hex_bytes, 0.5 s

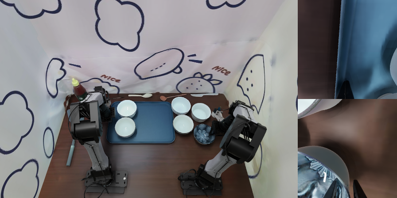R 372 872 381, -27 96 -1, 96 27 -2, 25. L -201 909 474, 18 98 1, 98 -18 12, 0. Camera 925, 2 82 57, 100 -2 0

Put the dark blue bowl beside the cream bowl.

7FB7FA7668017F680994A8017FC760800800800FFF
